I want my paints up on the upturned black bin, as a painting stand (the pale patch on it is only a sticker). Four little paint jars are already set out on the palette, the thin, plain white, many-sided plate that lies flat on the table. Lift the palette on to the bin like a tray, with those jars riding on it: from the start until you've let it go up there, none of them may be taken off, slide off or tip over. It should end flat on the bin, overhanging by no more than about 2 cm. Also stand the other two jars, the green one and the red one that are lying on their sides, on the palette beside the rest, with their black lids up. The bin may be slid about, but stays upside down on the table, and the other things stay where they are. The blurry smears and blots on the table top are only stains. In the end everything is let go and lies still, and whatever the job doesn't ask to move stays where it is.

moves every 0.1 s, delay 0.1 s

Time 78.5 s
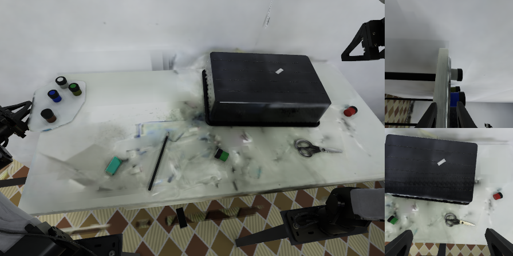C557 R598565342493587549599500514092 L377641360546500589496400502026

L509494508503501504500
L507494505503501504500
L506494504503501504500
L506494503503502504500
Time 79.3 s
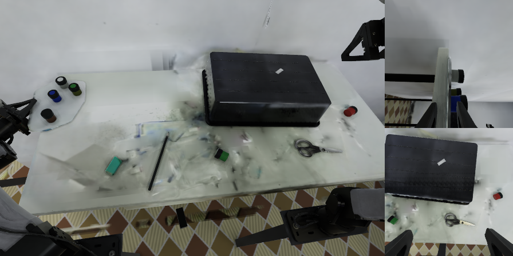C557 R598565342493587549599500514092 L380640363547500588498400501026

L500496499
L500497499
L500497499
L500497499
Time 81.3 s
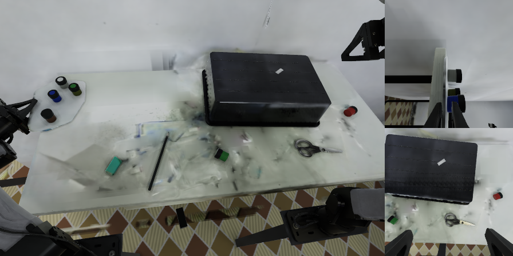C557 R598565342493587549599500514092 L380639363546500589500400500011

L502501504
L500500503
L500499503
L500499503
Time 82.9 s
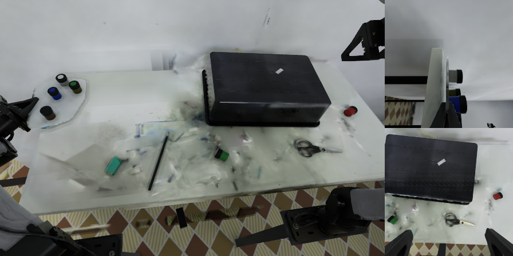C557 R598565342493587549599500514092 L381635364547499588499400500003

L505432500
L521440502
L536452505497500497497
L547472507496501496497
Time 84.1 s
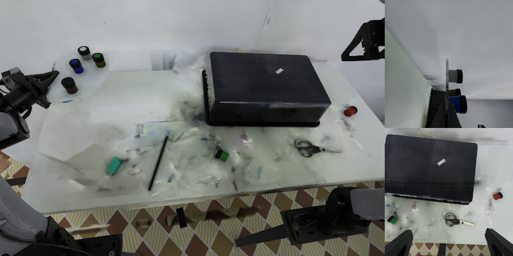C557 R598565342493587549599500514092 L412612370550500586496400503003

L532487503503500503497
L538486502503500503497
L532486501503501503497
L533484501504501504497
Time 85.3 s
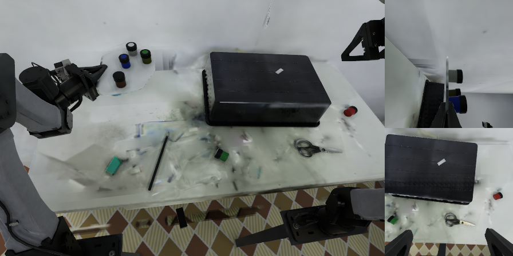C557 R598565342493587549599500514092 L446609376557501582497400503003

L531487501503500502497
L537486502503501502497
L530487500503501502497
L531486501503501502497
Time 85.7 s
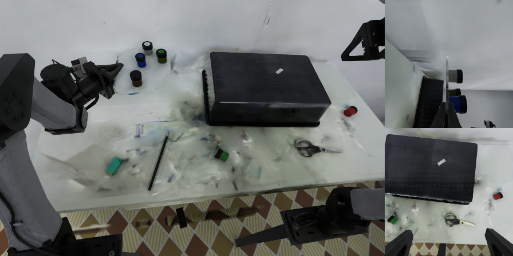C557 R598565342493587549599500514092 L458609377560501580498400503003

L530484503503500502497
L536483505503501502497
L530481504504501502497
L530478506506501502497
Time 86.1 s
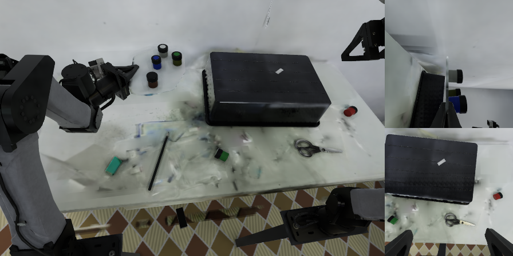C557 R598565342493587549599500514092 L470610378562503578498400506003

L529477508506500502497
L536477510506500502497
L529480506505501502497
L529484505505501502497
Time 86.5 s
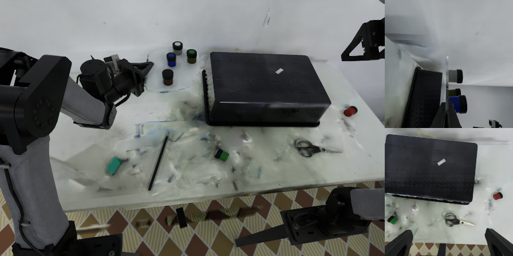C557 R598565342493587549599500514092 L482607380564501577498400504003

L529488506504500502497
L532489508504499502497
L541492506504501502497
L542499505502501502497
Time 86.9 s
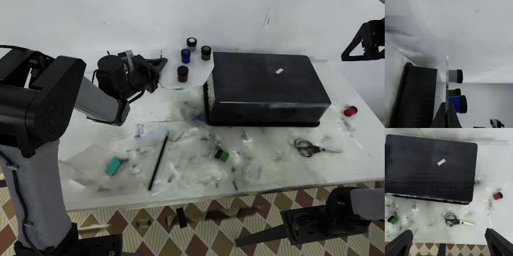C557 R598565342493587549599500514092 L492603381565499576498400501003

L534505506
L533510506
L534512506500499502497
L529509506
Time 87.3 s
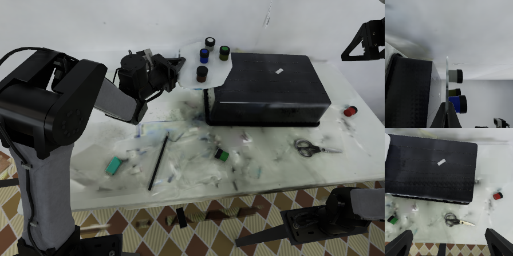C557 R598565342493587549599500514092 L505604381566500575498400501003

L531508505
L529506504
L528505505502499502497
L519505504
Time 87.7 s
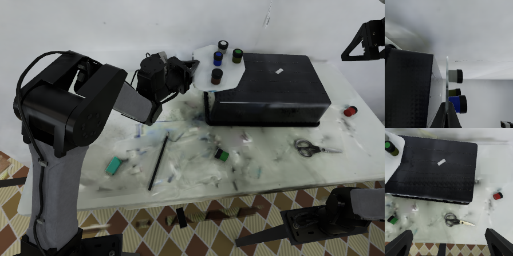C557 R598565342493587549599500514092 L516606382567500574498400501003

L513509504
L508512504501498502497
L509513504502498502497
L511511502
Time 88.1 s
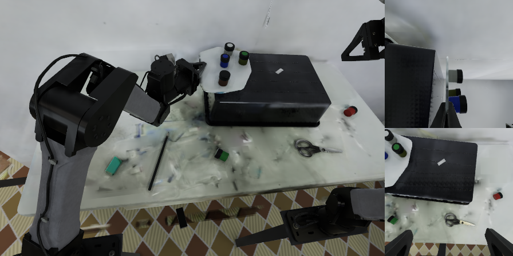C557 R598565342493587549599500514092 L519609382566501575499400503003

L509505501503500502497
L505502502504500501497
L502501502504500501497
L502504503504500501497
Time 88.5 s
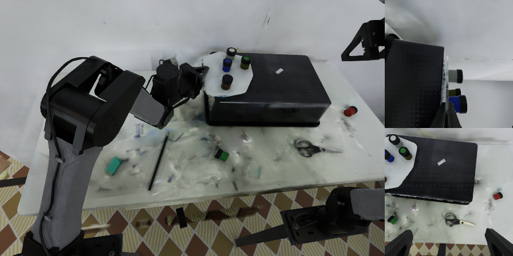C557 R598565342493587549599500514092 L522612382566502575499400504003

L502506502504500501497
L503505501504500501497
L502504500504500501497
L502503500503500501497
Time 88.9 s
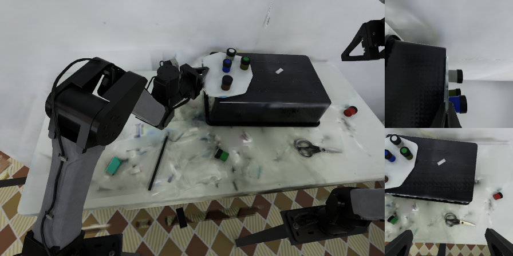C557 R598565342493587549599500514092 L522613383566501575499400503003

L502503500503501501497
L502503500503501501497
L502503500503501501497
L501502499
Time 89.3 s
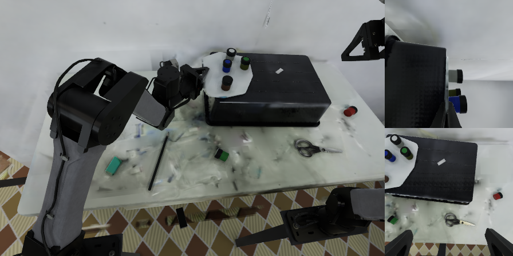C557 R598565342493587549599500514092 L522613383566500575499400501003

L501502499
hold
hold
hold
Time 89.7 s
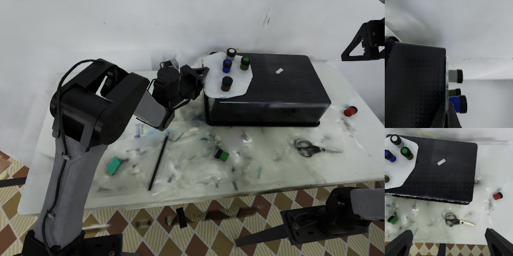C557 R598565342493587549599500514092 L522613383566499575499400500003

hold
hold
L500501500500500501527
L500501500500500501527
L500501500500500501520
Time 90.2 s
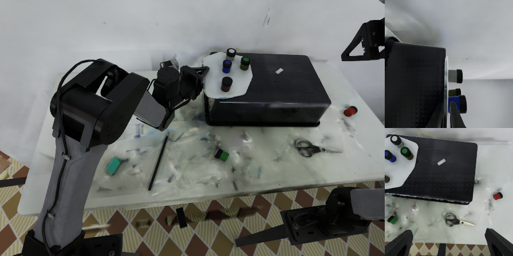C557 R598565342493587549599500514092 L522613383566499575500400499029

hold
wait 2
L490501499
L480501499
L471502499497499502500
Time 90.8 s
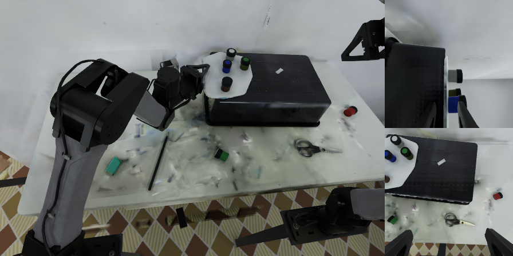C557 R598565342493587549599500514092 L522613383566499575500400499029

L464503499494499504500
L468514501490498507500
L478520502488498510500
L487522500488498509500
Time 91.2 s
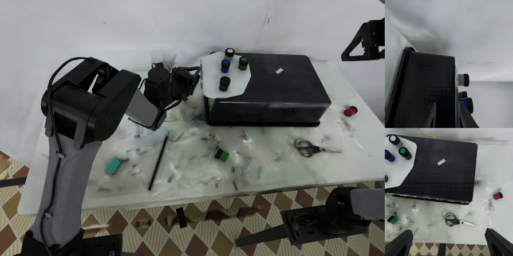C557 R598565342493587549599500514092 L514618384565507576505400505029

L489525500485498511500
L489521502483498513500
L487517505482498515500
L486509508482497515500
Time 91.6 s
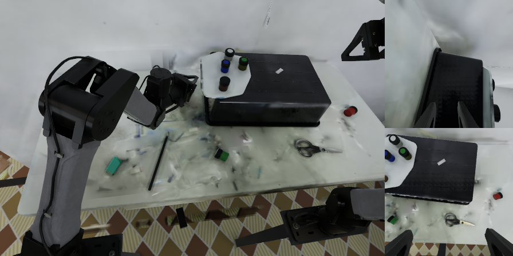C557 R598565342493587549599500514092 L513631384563528573517404521029

L485497508483497515500
L484490507484497515500
L484482503488497511500
L484477500492497508500
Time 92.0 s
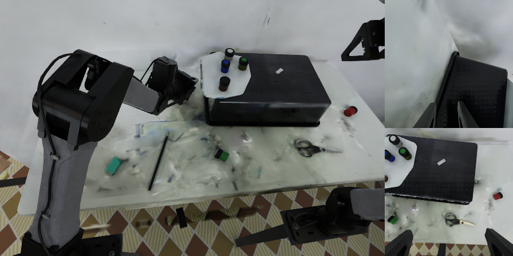C557 R598565342493587549599500514092 L513632386559545567529411534029

L491477498495497505500
L498475500497496503500
L505473502499496501500
L508471502500496501500
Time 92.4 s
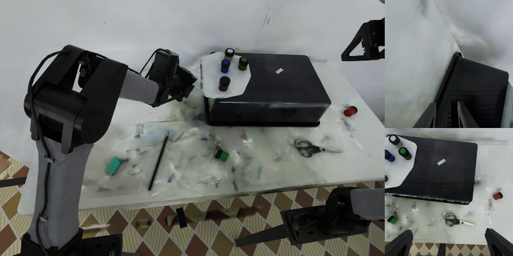C557 R598565342493587549599500514092 L513631386556550565533414538029

L512472500
L512473500
L510474500500497499500
L509473501500496499500
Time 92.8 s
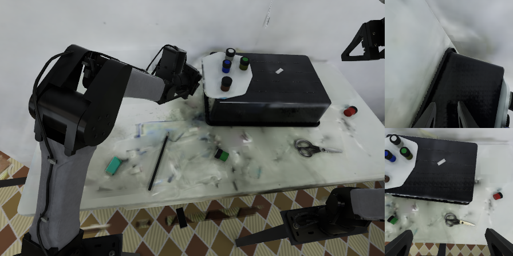C557 R598565342493587549599500514092 L518628386556551565534414538029

L508475501500496499500
L508478500499497499500
L506482499499497499500
L502485499499497499500
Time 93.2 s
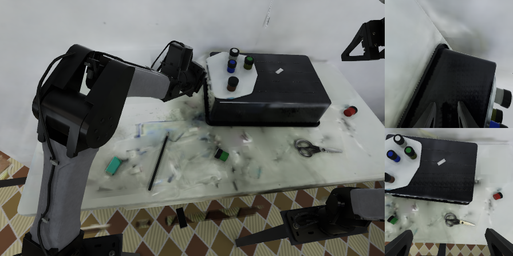C557 R598565342493587549599500514092 L521625387556550566534413537029

L499487499499496499500
L498488499499497499500
L498488500499497499500
L498488499499497499500
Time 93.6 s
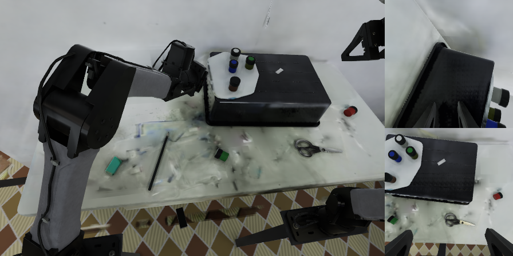C557 R598565342493587549599500514092 L522625387556550566534413537029

L498487499499497499500
L498487500499497499500
L498486500
L499485501
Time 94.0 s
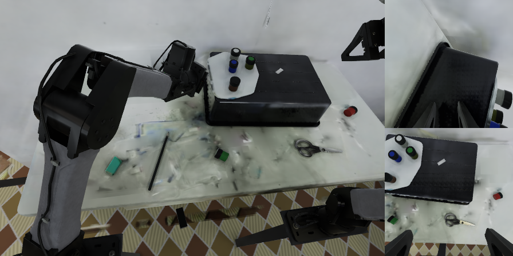C557 R598565342493587549599500514092 L521625386554552566533415540029

L500487502
L500492501
hold
L500502499
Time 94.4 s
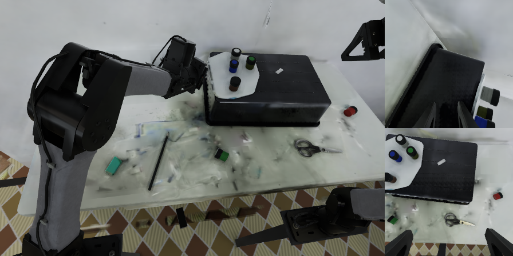C557 R598565342493587549599500514092 L521621387554550567532414539029

L500502499
L500502499
L500502499
L501502499
L500502499
hold
L500502499
L500502499
L500502499
L500502499
L500502499
hold
R489510496496496499500 L489502496
R478520491491492499500 L477502492
R476524489489490499500 L472501492
R477528487487491498494 L466492492
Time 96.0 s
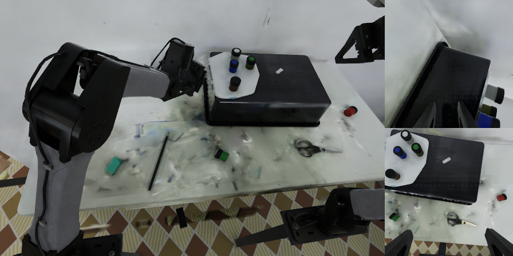C557 R593568341489589545597501522092 L518624383554553566533415542029

R478530486486491497494 L460485492504501499500
R477531486486490496500 L461483489504502499500
R478532485485490495500 L463477487504502499500
R479531485485490495500 L467475485504502499500
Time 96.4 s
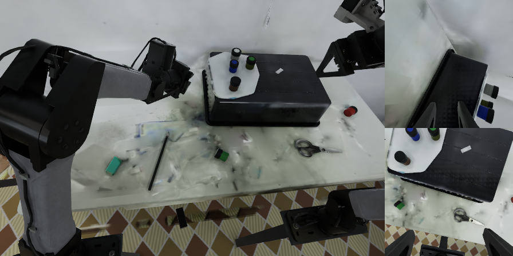C557 R584575338486593534594502534087 L506620380553552567532415542029

R480530484486491494500 L470476483503503500500
R478532483485490493493 L470478482502503500500
R476534481484488492493 L468481481
R482529484486491493500 L474493482498502501500
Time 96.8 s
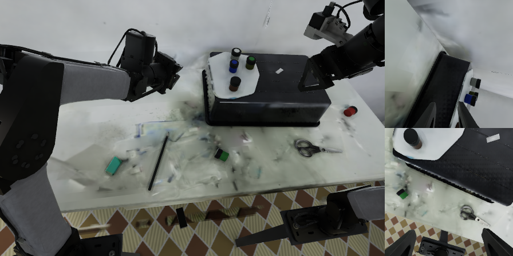C557 R575583335486597522588502547081 L497609375554547569530412537029

R482530483486491491500 L483503487497502501500
R481531481486490490500 L493510492496502502500
R484527483488491491500 L496515494495502502500
R484530483487490490494 L496514495496502502500
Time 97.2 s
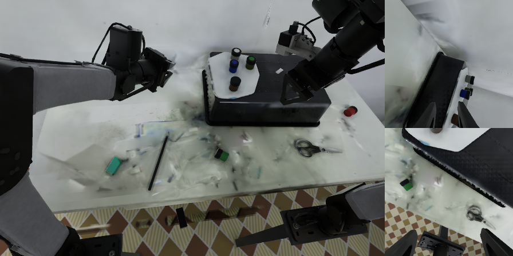C557 R566591332489599510581503559081 L493606373554547569530412536029

R483530483488490489494 L496512496496501501500
R485526484489491490500 L496512496497501501500
R483529483489490489500 L496511497497501501500
R483529484489490487500 L496509498
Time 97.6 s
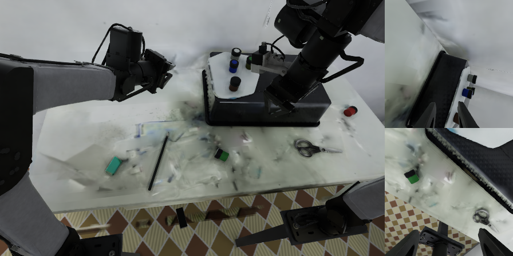C557 R560597329494600501574503567075 L493607372555548568531413537029

R487526486491491488500 L498506499
R484528485490490487493 L499505500
R484527486491490486493 L500504500
R486523487493491488500 L500504500
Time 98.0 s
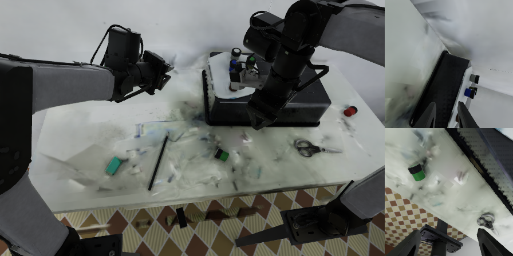C557 R552606325506599491565503576069 L492608372555549567532413538029

R482523487493490487500 L500504500
R481521489494490487500 L500504500
R483518491495491488500 L500503501
R484521488494491486493 L500502501
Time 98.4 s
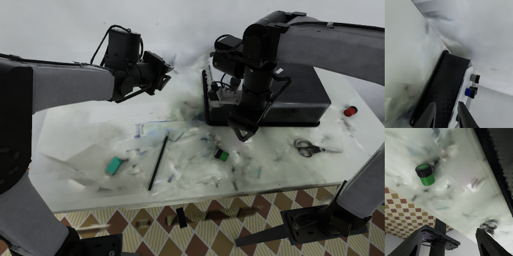C557 R543614321516598486554503584069 L492608372555550567532413538029

R487519488495492486493 L500502501
R486517489495492486500 L500502501
R494512489495494487500 L500502501
R500510490496496488500 L500502501
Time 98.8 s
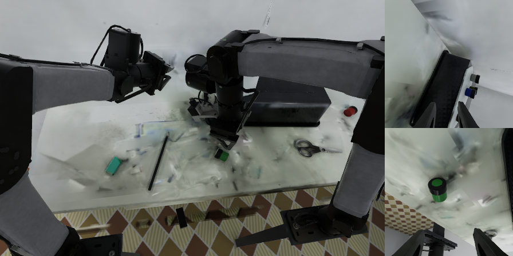C557 R535622319524596485546502589063 L492608372555550567532413538029

R505507490497498489500 L500502501
R505507490497499489500
R505507491497499490500
R505506492497499491500
